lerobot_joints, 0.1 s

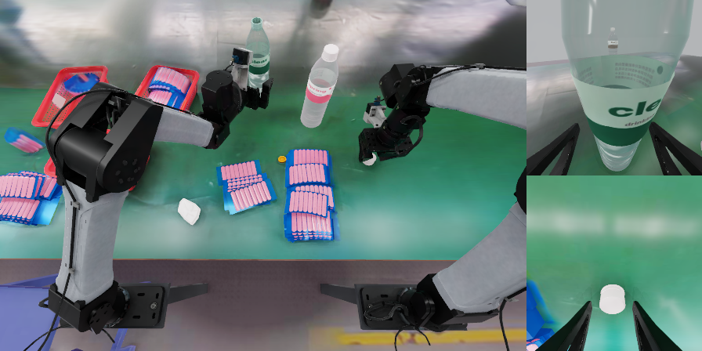R joints 3 113 76 -55 0 0, 348 -292 25, -3 -1 -100, 5 -100 1, 54. L joints -27 140 82 50 0 -1, 576 22 85, 89 -44 -14, -45 -90 1, 94. Camera 58 -6 553, 41 1 -91, 0 -100 -1
{"right_j1.pos": 2.9, "right_j2.pos": 113.2, "right_j3.pos": 75.9, "right_j4.pos": -54.6, "right_j5.pos": 0.4, "right_j6.pos": -0.1, "right_grip.pos": 57, "left_j1.pos": -26.6, "left_j2.pos": 139.8, "left_j3.pos": 81.9, "left_j4.pos": 49.6, "left_j5.pos": -0.1, "left_j6.pos": -0.7, "left_grip.pos": 99}

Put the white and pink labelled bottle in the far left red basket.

{"right_j1.pos": 3.0, "right_j2.pos": 110.3, "right_j3.pos": 80.1, "right_j4.pos": -60.9, "right_j5.pos": 0.4, "right_j6.pos": 0.0, "right_grip.pos": 57, "left_j1.pos": -27.8, "left_j2.pos": 130.3, "left_j3.pos": 69.3, "left_j4.pos": 54.3, "left_j5.pos": -1.3, "left_j6.pos": -0.7, "left_grip.pos": 100}
